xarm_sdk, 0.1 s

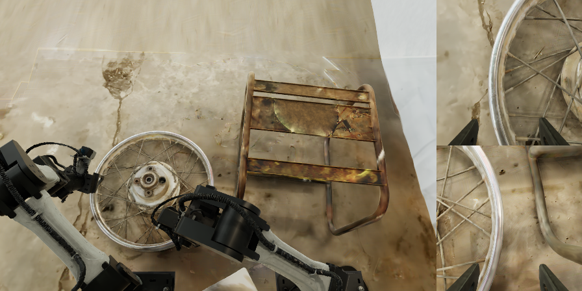R 225 52 122, 50 -20 -84, -30 -95 4, 60. L 360 464 115, 50 -16 -85, -31 -95 0, 62. Camera 14 13 1059, 44 0 -90, 0 -100 -1
right.set_servo_cartesian([224.5, 51.6, 121.5, 177.1, -32.4, -16.1])
right.set_gripper_position(545)
left.set_servo_cartesian([360.1, 464.3, 114.7, -180.0, -31.8, -18.0])
left.set_gripper_position(563)

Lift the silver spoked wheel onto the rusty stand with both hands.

right.set_servo_cartesian([235.4, 58.0, 101.0, 178.7, -34.9, -17.5])
right.set_gripper_position(542)
left.set_servo_cartesian([371.0, 466.1, 98.2, -180.8, -34.7, -18.5])
left.set_gripper_position(554)
